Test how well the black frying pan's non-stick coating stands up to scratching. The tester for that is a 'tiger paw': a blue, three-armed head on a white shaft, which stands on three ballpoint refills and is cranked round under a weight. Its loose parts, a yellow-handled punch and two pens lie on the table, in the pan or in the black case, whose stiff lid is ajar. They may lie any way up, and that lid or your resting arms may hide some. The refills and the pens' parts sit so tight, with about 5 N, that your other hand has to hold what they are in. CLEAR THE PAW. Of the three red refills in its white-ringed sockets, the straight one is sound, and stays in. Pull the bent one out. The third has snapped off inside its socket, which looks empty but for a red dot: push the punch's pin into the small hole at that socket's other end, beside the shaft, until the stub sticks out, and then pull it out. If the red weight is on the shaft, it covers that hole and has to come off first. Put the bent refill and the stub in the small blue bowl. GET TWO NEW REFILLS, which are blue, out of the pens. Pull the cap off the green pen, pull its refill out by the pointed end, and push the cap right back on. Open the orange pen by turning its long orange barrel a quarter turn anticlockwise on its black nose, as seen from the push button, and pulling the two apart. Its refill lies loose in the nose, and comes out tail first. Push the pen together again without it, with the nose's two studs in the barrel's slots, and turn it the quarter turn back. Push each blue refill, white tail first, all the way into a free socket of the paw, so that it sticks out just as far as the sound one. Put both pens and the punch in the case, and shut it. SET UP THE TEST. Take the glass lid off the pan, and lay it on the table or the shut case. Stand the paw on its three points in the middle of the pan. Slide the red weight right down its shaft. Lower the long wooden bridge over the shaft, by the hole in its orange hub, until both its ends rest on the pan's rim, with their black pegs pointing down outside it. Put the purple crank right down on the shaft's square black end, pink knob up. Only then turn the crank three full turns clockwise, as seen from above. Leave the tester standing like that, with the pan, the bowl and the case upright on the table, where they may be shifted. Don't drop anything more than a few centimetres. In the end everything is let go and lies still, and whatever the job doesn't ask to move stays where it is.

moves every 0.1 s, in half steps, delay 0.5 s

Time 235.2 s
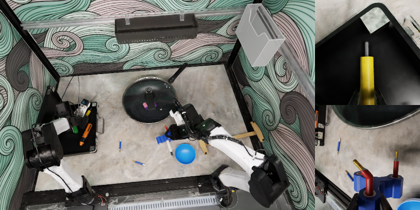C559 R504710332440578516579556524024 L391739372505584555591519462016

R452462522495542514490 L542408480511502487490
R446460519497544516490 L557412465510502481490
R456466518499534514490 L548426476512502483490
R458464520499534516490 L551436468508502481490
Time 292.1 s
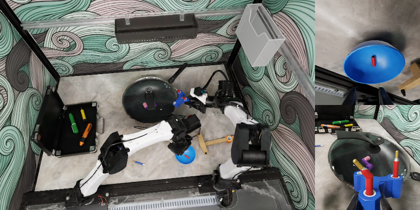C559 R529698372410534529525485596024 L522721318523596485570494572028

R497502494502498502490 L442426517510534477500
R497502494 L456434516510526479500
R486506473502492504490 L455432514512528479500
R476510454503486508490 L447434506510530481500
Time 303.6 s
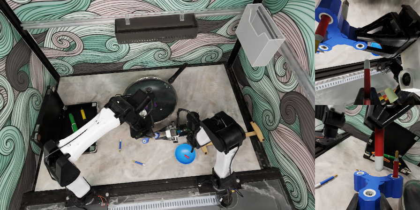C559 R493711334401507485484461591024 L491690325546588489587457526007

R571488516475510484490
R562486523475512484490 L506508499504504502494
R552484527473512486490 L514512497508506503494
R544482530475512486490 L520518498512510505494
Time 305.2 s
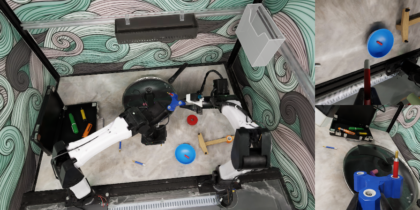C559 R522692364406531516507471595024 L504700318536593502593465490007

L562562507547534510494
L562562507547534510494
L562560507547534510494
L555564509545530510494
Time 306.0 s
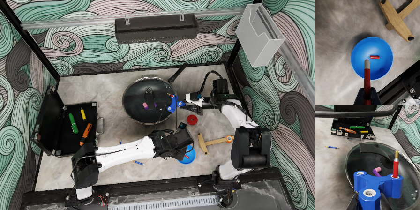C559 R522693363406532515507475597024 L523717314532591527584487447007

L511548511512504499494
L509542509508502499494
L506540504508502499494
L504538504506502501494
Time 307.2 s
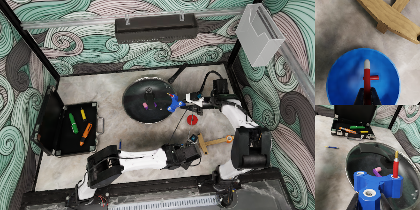C559 R522693364406532515507475597024 L529733315533587537577498436008

L494524501
L494524501
L494522499
L498512500
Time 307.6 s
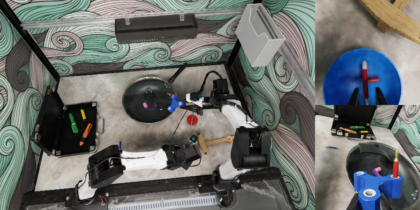C559 R522693363406532515507475597024 L529734316533587537577498436020

hold
L502496500
hold
hold
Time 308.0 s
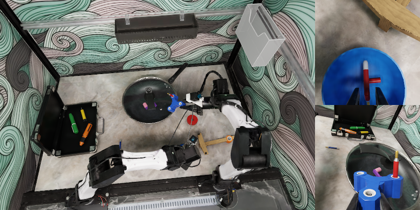C559 R522692363406532515507475597024 L529736316532587538577499437020

hold
L498486500
L498474500
L492444499500504498507
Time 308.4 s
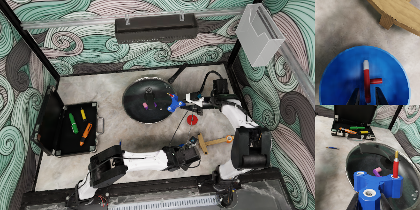C559 R522692363406532515507475597024 L529737316532586539577500436020

L486412499500508496507
L468392499503520488500
L450380500504530480500
L430404496504540478500
L426432500504546478500
L458456496502538480500
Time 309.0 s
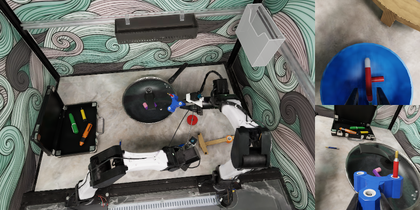C559 R522692363406532515507475597024 L527736315530587538576502435026

L465466491504544478500
L465468491504548474500
L471470489504540476500
L468466495504542474500
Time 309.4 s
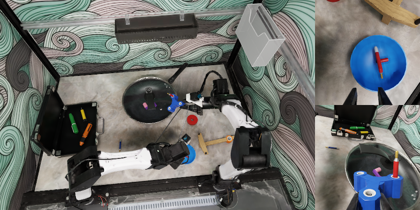C559 R522692363406532515507475597024 L515723315540584535566499425026

L468470493507548470500
L473476488504542474500
L465476489504544474500
L465470487507550470500
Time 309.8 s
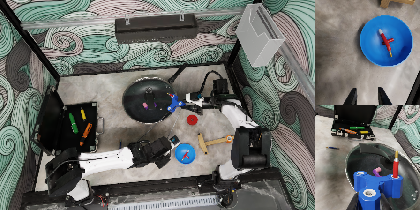C559 R522692363406532515507475597024 L503724315548583528553498415026

L473470484504544472500
L463470485506546472500
L460470480507552470500
L468472477504546474500
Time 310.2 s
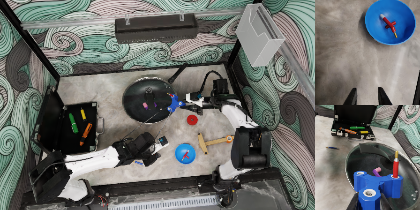C559 R522692363406532515507475597024 L495726315557580520539496408026

L458478478504548474500
L452484470504554474500
L459488468502546478500
L453498466500548478500
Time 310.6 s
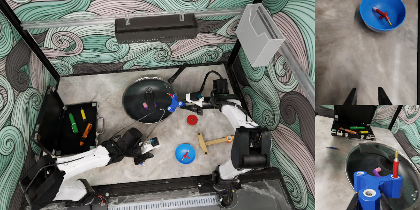C559 R522692363406532515507475597024 L486726316565575511522495403026

L453506460500552476500
L453512464496546478500
L459510466498542476500
L473502468500540476500
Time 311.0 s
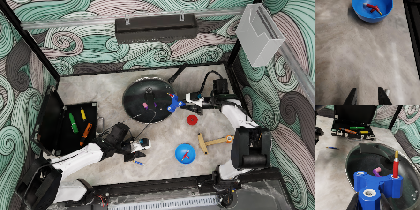C559 R522692363406532515507475597024 L476727318571571503507496400026

L478496474500534476500
L483490483500528476500
L491484487500522476500
L495482488498518478500
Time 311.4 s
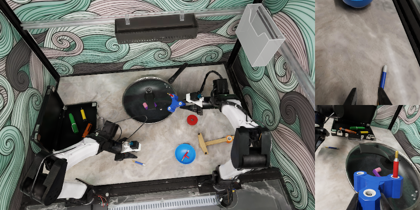C559 R522692363406532515507475597024 L467732315573568489488497401026

L497480490496514480500
L499480492496510482500
L499480492494508481500
L499480492494508481500
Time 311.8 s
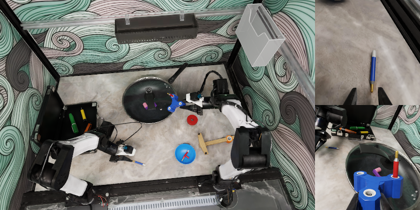C559 R522692363406532515507475597024 L461737313573565479473499404026

L501478494491506483500
L504474494491502483500
L508472495491500485500
L508470495489498485500
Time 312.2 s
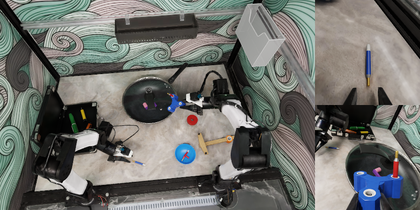C559 R522692363406532515507475597024 L459738312573564475467501406026

L510470495489496487500
L510472495489496487500
L510472495489494487500
L510474497489496487500
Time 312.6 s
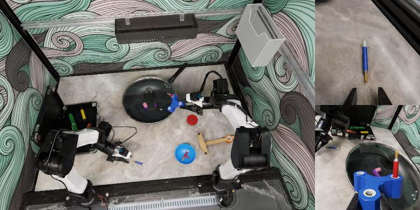C559 R522692363406532515507475597024 L458739312573563473463502407026

L508478499493496489500
L506484499495498494500
L502494496
hold
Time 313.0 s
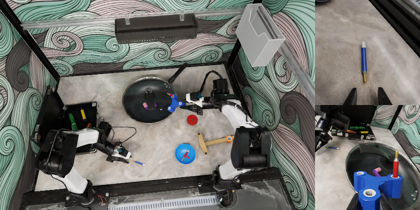C559 R522692363406532515507475597024 L459739312574562472463502407026

hold
hold
hold
L508508501
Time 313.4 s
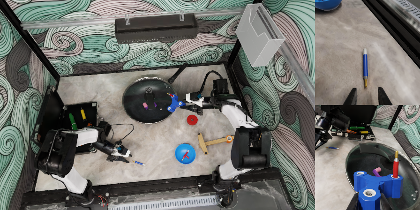C559 R522692363406532515507475597024 L460736311577557471465499406026

L516514499502498502500
L528524498
L533530495
L532530497
L526528500
L518522502
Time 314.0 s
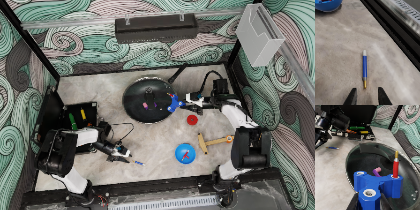C559 R522692363406532515507475597024 L460736312577557472466500406026

L516520499500494500500
L516518497
L517520491
L517518493
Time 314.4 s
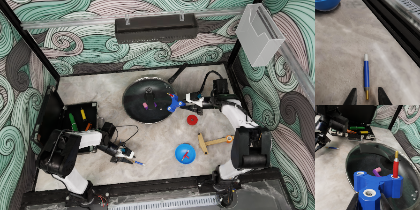C559 R522692363406532515507475597024 L465739311576558472465500406026

L512516495
L510516497
L508514497
L506514495
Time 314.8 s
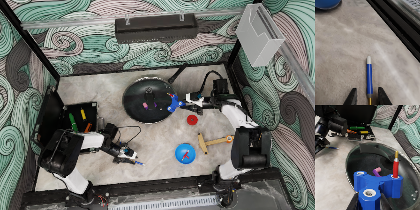C559 R522692363406532515507475597024 L467741310577558473467500406026

L505512492
L503512492
L503510492
L501510492
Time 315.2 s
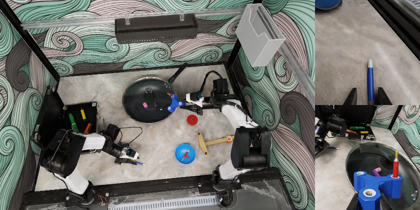C559 R522692363406532515507475597024 L468742311577558474468501405026

L501510492
L501510494
L500510496
L498510498
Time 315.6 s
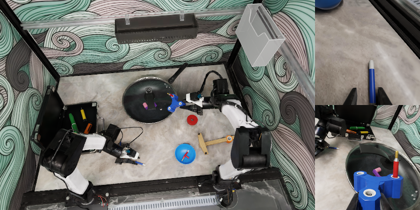C559 R522692363406532515507475597024 L469742311577558474468501405026

L496510498
L494508499
L494508499
L494508499502500504474
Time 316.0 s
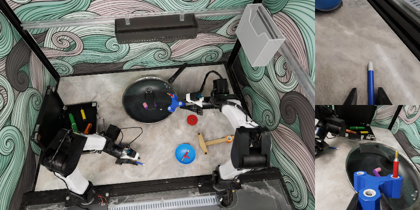C559 R522692363406532515507475597024 L469742310578556474468501405026

L494508499502500504474
L494508499501500506490
L494508497500500504495
L494506497500500504495
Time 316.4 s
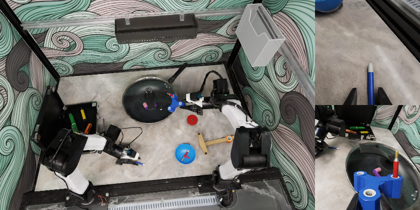C559 R522692363406532515507475597024 L470742310579556474468501405018

L494506497500500504495
L494506497
L496506498
L496506498
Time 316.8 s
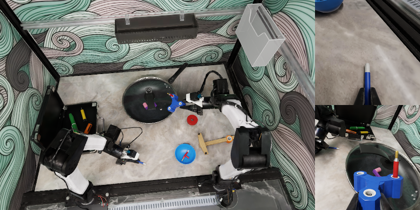C559 R522692363406532515507475597024 L470742310579556474468501405007

L494506497
L494506497
L496506498
L496506498
L494506497
R495504488500504498490 L494494497
R490506473500510496490 L496482498
R481512446503518490490 L498460500499500508495
R474518432501526484490 L502438504499498510495
R469520435504530482490 L507424511499496508495
R473522445502534480490 L518414524499494510495
R478526454502540480490 L524414526497490516495
R478530452500544480490 L526412528494488522495
R490526475499540484490 L518428522495488516495
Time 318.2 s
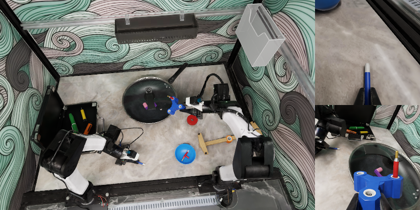C559 R520692355408533520511473596024 L469741309575560473467499406007

R494526479499542484490 L516430521494486518495
R494528477499546484490 L518430520494486522495
R487534459500548482490 L526414526496486524495
R498528476501544486490 L522424526499488516495
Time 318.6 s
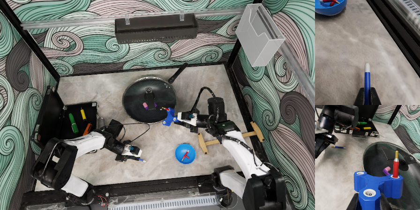C559 R513694340413540529517468593024 L472731312570567475469497405007

R507530489499552484490 L518426524496486518495
R507534489500558482490 L515430517492484523495
R501534470502556480490 L524420522494484526495
R508526483505554484490 L526416526494482528495
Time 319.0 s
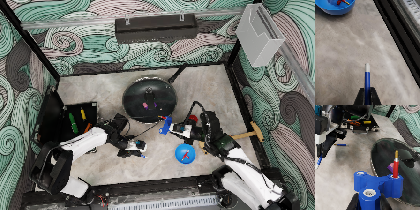C559 R508695328418545537522465591024 L475724316561576477474491404007

R521514514509556491490 L518422522491482529495
R521500532510552495490 L513430517492484527495
R517488534512544501490 L503448506492486521495
R512478529512532505490 L500454502492488517495
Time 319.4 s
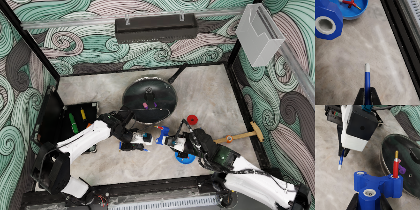C559 R502699314426553542525464590024 L479713321551583480481489402007

R510474529511526507490 L500458500493490513495
R508470529511522509490 L506460503495492508495
R504470526511518509490 L510470499496494502495
R502472524511516509490 L512480495
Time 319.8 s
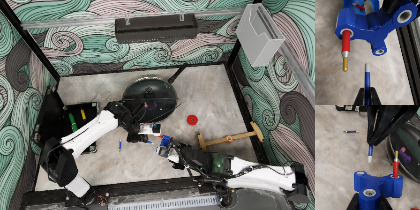C559 R504704313437558551534461586024 L483705325542589482488486402007

R502472522511516507490 L516484495
R500474520509514507490 L522484500501498492495
R501480516509510507490 L524484500501498492495
R501488514506508504490 L528484502503498490495
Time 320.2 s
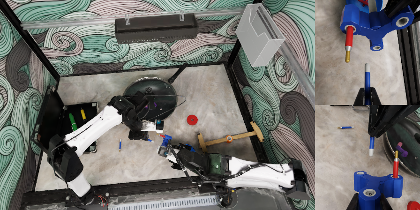C559 R505704314440558555538461584024 L483703325534592481493482402007

R501494508504504502490 L526484504503498490495
R500500504 L521480508503498490495
L515478509503498490495
L513478509503498490495
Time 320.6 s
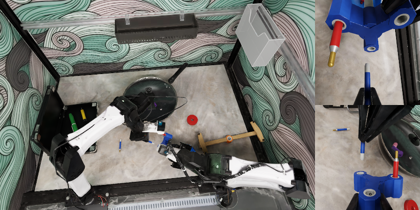C559 R505701316441555559542459581024 L484704324532592480494481402007

R500506500 L515476507503498488495
R502506498 L515474507503498488495
R502506498 L513476507503498488495
R502506498 L512478505501498490495
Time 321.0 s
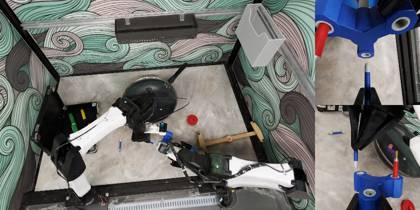C559 R505700317441553561545458579024 L485705323532593479494480402007

R502506498 L508482501501500492495
R500506498 L506486497501500494495
R500506498 L502490496
R502506498 L500492498
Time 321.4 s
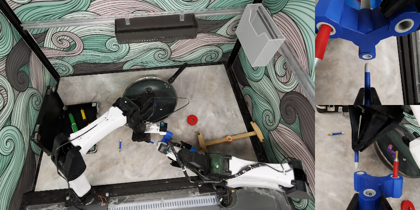C559 R505700317441553561545458579024 L486704324533592481494482402007

R500506498 L498494498
R500506498 L498494498
R500506498 L498496498
R500506498
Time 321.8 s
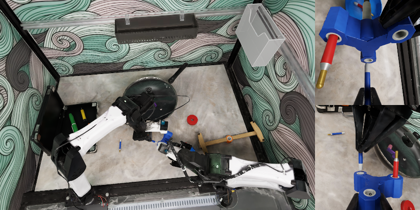C559 R505700317441553561545458579024 L487703324536591480494482402007

R500506498
R502504498 L498504500
L498504500
L498504500
